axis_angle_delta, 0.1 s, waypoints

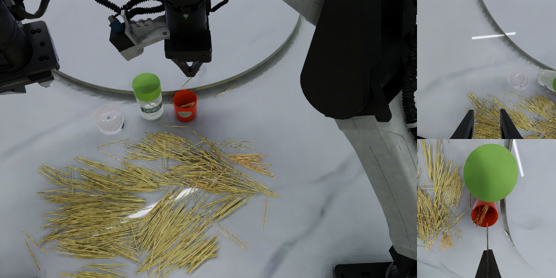R 337 -7 115, -2 -2 -100, 100 1 -2, 0. L 275 220 160, 30 12 -95, 34 -94 -1, 29. Camera -62 -12 531, 53 -4 -85, -5 -100 2

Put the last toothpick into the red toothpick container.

right position: 0.1 -0.1 -1.0; rotation: 0.99 -0.01 -0.15 0.8; gripper: 0.0
left position: 0.0 0.0 0.1; rotation: -0.01 0.91 0.41 0.8; gripper: 3.0
